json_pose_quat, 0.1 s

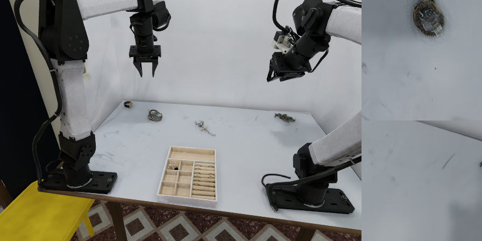R 270 -257 244, 62 19 -76, 26 -96 -2, 41. L 306 170 235, 25 4 -97, 18 -98 0, 34. Camera -425 -21 467, 87 9 -49, 10 -100 0
{"right": {"position": [0.270, -0.257, 0.244], "rotation": [0.057, -0.931, -0.120, -0.339], "gripper": 0.041}, "left": {"position": [0.306, 0.170, 0.235], "rotation": [0.011, -0.988, -0.092, -0.126], "gripper": 0.034}}

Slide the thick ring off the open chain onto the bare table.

{"right": {"position": [0.262, -0.210, 0.202], "rotation": [0.085, -0.913, -0.161, -0.364], "gripper": 0.040}, "left": {"position": [0.327, 0.115, 0.207], "rotation": [-0.009, -0.980, -0.186, -0.075]}}
